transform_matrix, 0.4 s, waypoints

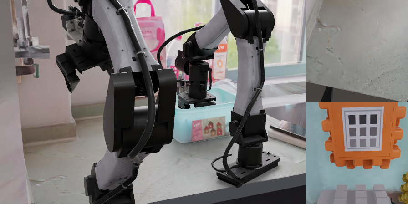R 261 -311 49, 6 -2 -100, -32 -95 0, 54. L 133 172 304, 56 -25 -79, -15 -97 20, 92. Camera -646 738 558, 69 -66 -30, -69 -72 0
right matrix: 0.944 -0.324 0.057 0.261 -0.323 -0.946 -0.019 -0.311 0.060 0.000 -0.998 0.049; gripper: 0.054
left matrix: 0.813 -0.153 0.561 0.133 -0.006 -0.967 -0.253 0.172 0.582 0.203 -0.788 0.304; gripper: 0.092

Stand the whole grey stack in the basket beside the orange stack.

right matrix: 0.947 -0.322 -0.002 0.260 -0.322 -0.947 0.004 -0.310 -0.003 -0.003 -1.000 0.027; gripper: 0.044
left matrix: 0.810 -0.145 0.568 0.133 -0.003 -0.970 -0.243 0.172 0.586 0.195 -0.787 0.304
